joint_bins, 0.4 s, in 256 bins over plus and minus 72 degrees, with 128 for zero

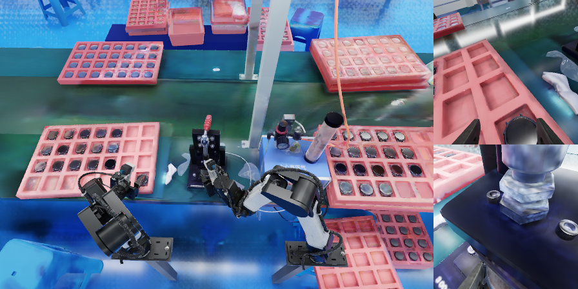R joints 62 120 47 49 24 10, 290 89 45, 75 55 -37, 59 -81 0, 51. L joints 46 73 9 23 58 46, 261 372 77, 89 -31 -35, -38 -91 -16, 58. Camera -196 35 978, 56 2 -83, 3 -100 0

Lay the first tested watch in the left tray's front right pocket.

128 128 128 128 128 128 130 128 128 128 128 128 128 163
